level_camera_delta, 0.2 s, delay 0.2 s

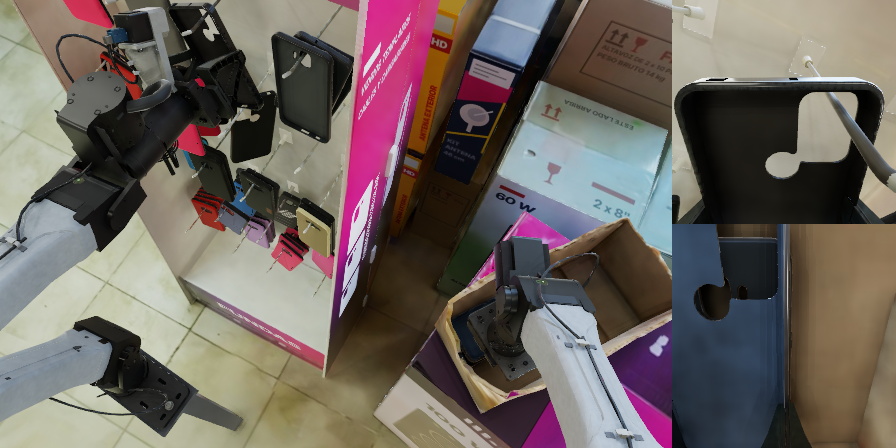R 245 778 162, 9 100 -1, 44 -5 -90, 2. L -154 488 474, 48 3 88, 82 -37 -44, 75. Camera 809, 0 90 44, 100 0 0

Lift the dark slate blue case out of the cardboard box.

R504486502499500499498 L500498500500500500511
